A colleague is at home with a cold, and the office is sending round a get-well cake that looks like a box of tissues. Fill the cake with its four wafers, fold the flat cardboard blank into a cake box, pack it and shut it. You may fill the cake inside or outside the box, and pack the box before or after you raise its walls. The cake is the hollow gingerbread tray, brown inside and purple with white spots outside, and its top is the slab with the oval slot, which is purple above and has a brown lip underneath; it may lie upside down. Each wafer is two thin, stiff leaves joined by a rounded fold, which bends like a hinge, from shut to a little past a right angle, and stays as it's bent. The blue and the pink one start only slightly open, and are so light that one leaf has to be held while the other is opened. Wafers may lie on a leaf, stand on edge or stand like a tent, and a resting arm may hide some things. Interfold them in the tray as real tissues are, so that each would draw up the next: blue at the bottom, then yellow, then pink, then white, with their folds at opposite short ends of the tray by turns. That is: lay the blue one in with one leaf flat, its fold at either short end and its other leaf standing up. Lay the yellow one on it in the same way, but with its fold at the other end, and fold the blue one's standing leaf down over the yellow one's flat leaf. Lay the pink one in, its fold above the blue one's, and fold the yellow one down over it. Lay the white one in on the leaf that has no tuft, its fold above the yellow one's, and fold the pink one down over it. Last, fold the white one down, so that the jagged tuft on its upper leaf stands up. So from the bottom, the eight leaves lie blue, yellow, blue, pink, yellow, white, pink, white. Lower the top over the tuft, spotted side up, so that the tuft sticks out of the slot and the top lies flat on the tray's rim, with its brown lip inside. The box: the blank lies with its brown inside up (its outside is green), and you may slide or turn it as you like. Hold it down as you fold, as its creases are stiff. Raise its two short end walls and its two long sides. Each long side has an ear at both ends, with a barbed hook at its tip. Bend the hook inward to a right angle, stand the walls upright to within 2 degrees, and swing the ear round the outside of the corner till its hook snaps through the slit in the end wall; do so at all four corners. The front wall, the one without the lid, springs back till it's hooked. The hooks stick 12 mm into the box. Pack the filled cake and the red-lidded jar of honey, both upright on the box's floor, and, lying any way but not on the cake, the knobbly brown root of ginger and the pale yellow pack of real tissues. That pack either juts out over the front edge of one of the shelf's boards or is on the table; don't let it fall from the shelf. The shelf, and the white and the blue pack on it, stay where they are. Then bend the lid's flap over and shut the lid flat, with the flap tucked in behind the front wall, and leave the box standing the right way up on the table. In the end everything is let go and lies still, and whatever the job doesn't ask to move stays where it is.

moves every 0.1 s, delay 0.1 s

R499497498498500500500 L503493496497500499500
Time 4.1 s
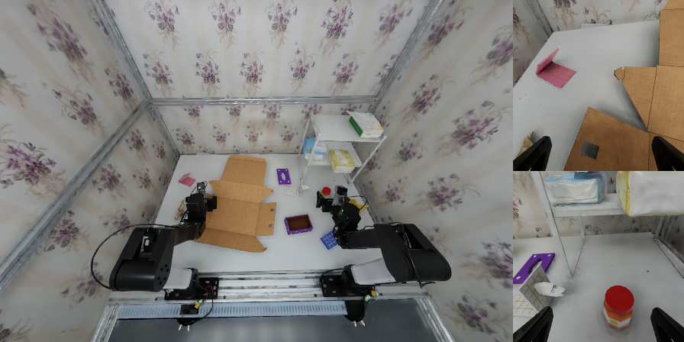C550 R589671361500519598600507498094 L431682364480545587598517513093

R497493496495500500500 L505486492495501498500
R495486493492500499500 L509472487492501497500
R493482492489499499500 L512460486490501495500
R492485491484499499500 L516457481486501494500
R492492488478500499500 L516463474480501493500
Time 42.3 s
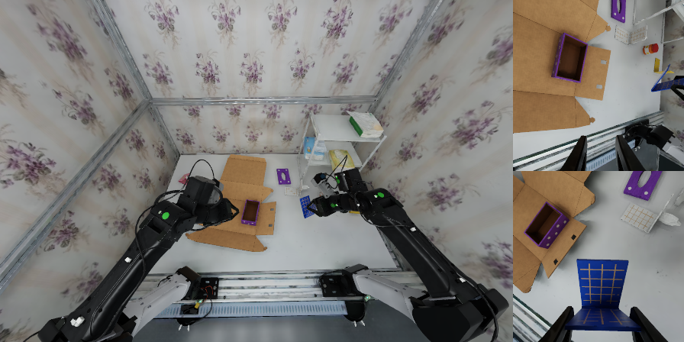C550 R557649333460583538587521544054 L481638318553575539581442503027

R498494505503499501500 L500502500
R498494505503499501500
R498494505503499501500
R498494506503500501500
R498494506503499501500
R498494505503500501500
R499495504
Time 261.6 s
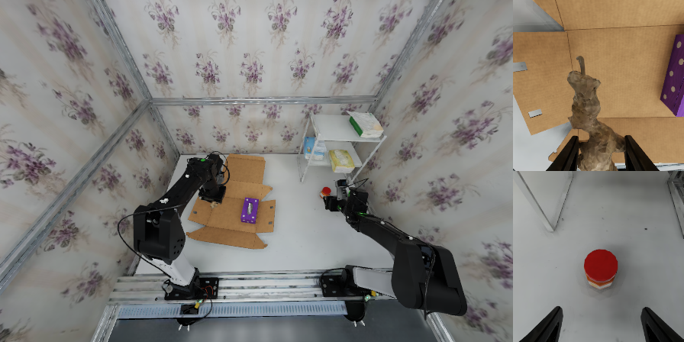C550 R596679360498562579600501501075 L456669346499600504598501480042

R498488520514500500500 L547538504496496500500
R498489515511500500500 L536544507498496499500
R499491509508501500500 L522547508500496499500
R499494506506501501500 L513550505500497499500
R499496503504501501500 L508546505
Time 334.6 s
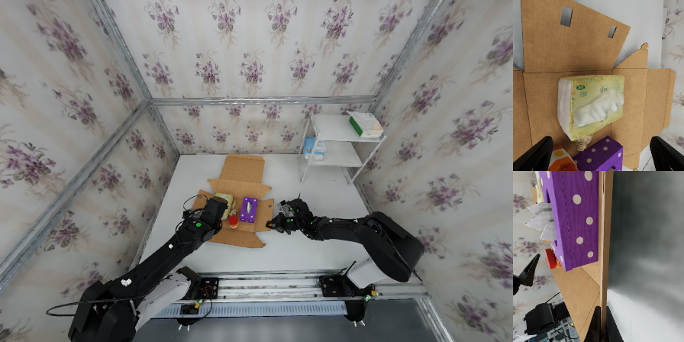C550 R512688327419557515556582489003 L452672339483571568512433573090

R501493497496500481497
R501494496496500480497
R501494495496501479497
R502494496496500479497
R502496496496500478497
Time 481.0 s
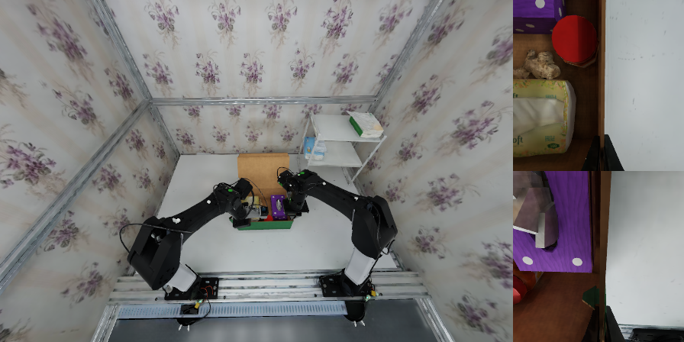C550 R541678332499599486600502500005 L491680324534594498502497400003

R500498504500501498495
R500498504
R500498504
R500498504
R500498504
R500499504
R500500503
R500501502
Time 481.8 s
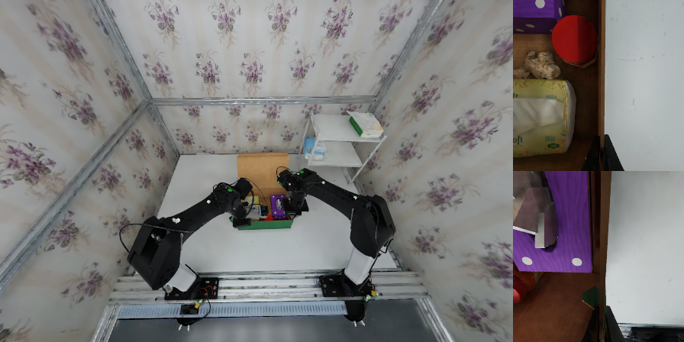C550 R541678332500599486600500501005 L492679324534594498503497400003

hold
R499501502
hold
R499501502
R500501502
R500501502
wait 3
L499501500500500501514
L499501500500500501513
L499501500500500501509
L501497504
L501495504
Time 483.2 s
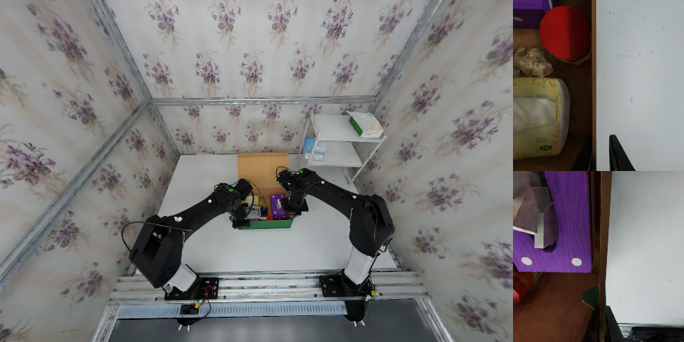C550 R540678332500599485600500500005 L491681323533594495502494400015

L502495504
L499481499500499499500
L496466496498499499500
L489455489497493499500
R501500502 L484448483497487499500
R501500503 L479456477497479500500
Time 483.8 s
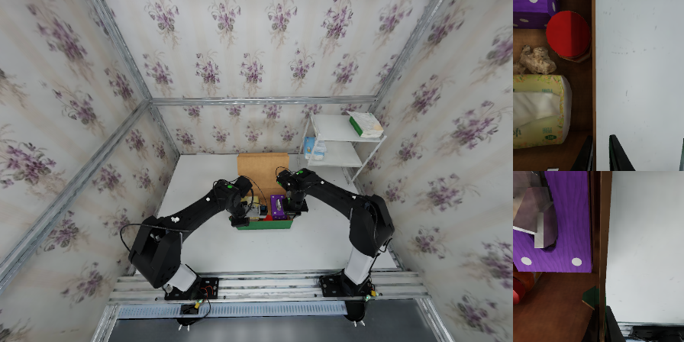C550 R540678332500599485600500500005 L488674323531595495504493400015

R501500503 L475464472495474501500
R501500503 L476474476495471501500
R501500502 L477484483496469502500
L480489490496468503500
L482489494497468503500
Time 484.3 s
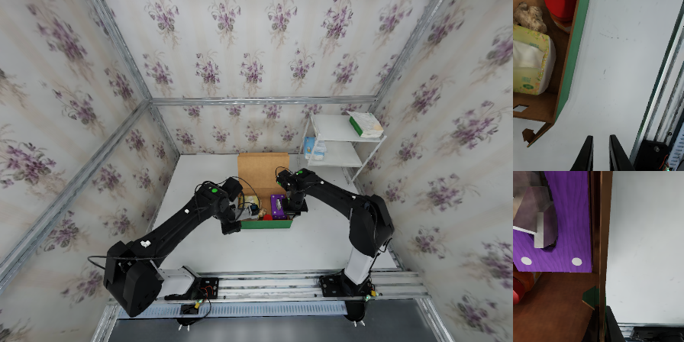C550 R540678332500599485600500499005 L479666312528596494532485406015

L484489499498468503500
L485489501499467504500
L487489504499468504500
L489489506499468504500
L491489510499468504500
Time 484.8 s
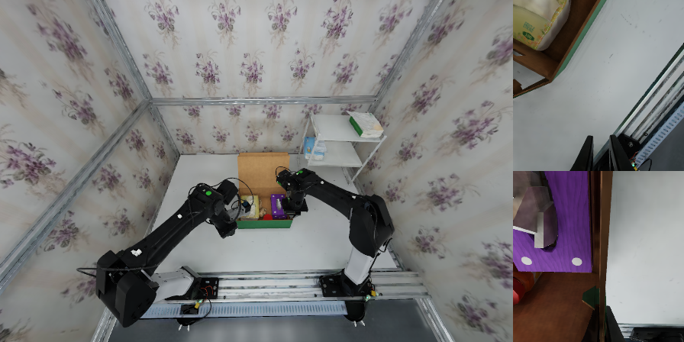C550 R540678332500599486600499499005 L474666309521598494562482423015

L492488513499468505500
L495487519500468505500
L497488522500468506500
L498489525500468506500
L499490526500468506500
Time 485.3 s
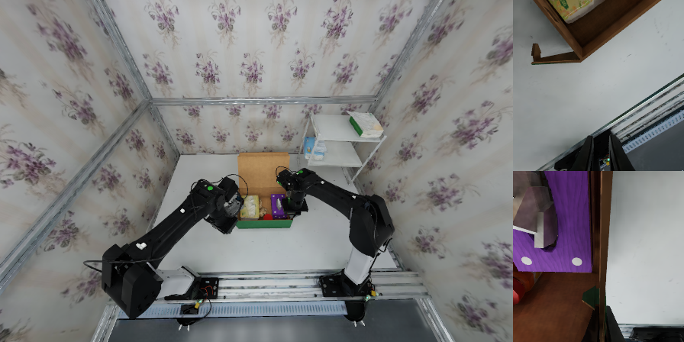C550 R540678333500599486600500499005 L472665311514599492583484446015

L500492529500468507500
L501493530499469508500
L501495531500471508500
L501496531500473508500
L501496528501476507500
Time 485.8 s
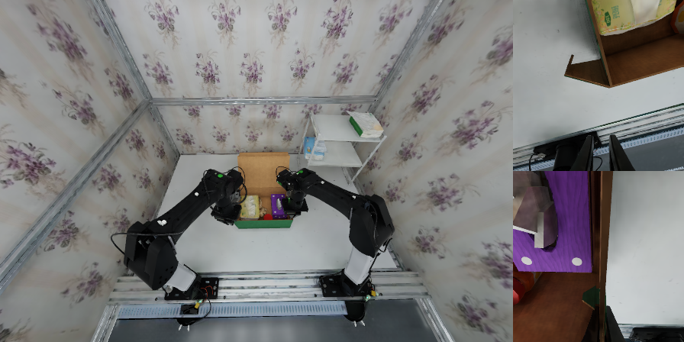C550 R540678333500599486600500499005 L473666319506599487597491476015

L501496526502479506500
L500496522503483505500
L499495519504485504500
L499494516505488503500
L499493514505490502500
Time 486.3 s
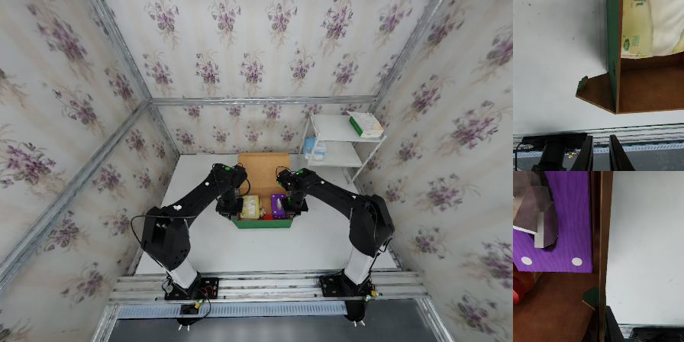C550 R540678333500599486600500499005 L474668325501599483600497493015

L499492512505493501500
L499491512506494501500
L498491511506495501500
L499491511506495501500
L499491511506495500500
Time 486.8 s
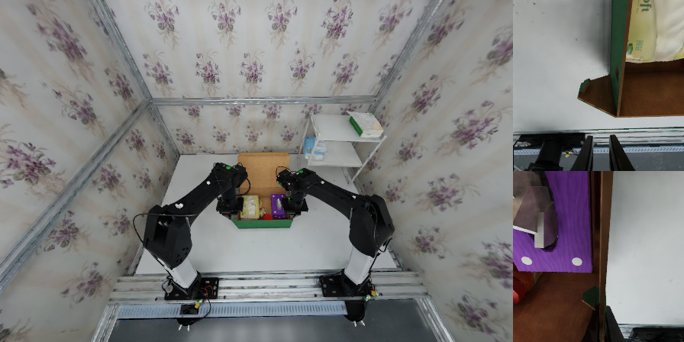C550 R540678333500599486600500499005 L474669325501599483600499496015

L499491511506495500500
L499492511506496500500
L499492511506496500500
L499492510506496500500
L499492510506496500500
L499492511506496500500
L499492511506496500500
L499492511506496500500
L499496512506496500540
L500500513506496500540
L500505513505496500523
L501508514505497500500
